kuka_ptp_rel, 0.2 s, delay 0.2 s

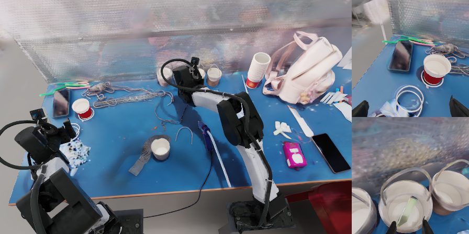R joints 27 138 101 1 45 23, 595 -95 87, 83 -37 -41, -38 -92 6, 25. L joints 40 78 32 21 23 9, 339 461 154, 90 25 -37, 27 -96 1, 88. Camera -95 36 828, 54 -2 -84, -7 -100 -1

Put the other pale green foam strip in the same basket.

R: PTP_REL {A1 -1.83, A2 -3.80, A3 -0.83, A4 -9.99, A5 -2.79, A6 4.99}
R: GRIP(24.7)
L: GRIP(87.4)
